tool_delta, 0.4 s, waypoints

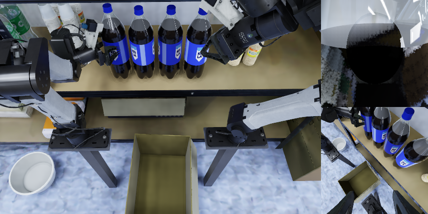R 121 386 425, -51 74 44, 65 0 76, 59. L -173 564 640, 80 10 59, 59 -3 -80, 76. Camera 1331, -1 84 54, 100 1 0

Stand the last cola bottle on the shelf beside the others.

R500500500500500501501 L494502499500500500516
